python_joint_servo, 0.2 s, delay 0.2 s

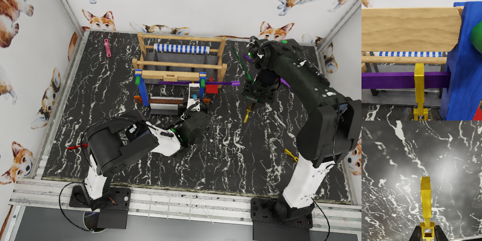R joints 20 117 103 -84 -6 33, 338 -188 118, -17 5 -98, -29 -96 0, 13. L joints -57 115 49 58 -59 -8, 374 21 132, 99 7 -8, 7 -100 0, 20. Camera -33 35 801, 40 3 -92, 8 -100 1
right.servo_j([0.350, 2.037, 1.797, -1.472, -0.097, 0.578])
right.gripper.move(0.013)
left.servo_j([-0.992, 2.016, 0.855, 1.009, -1.024, -0.145])
left.gripper.move(0.020)

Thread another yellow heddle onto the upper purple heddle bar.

right.gripper.move(0.000)
left.servo_j([-0.991, 2.002, 0.839, 1.020, -1.016, -0.140])
